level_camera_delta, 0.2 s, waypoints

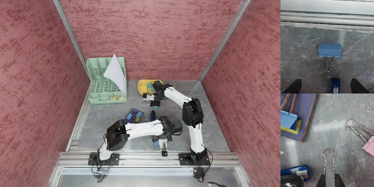R 105 817 514, -37 93 3, 14 3 99, 15. L 146 793 228, 5 100 4, -100 5 -4, 73. Camera 886, 1 79 61, 100 -1 0

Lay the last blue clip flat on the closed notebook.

R500504499499500500485 L497517490495500506501
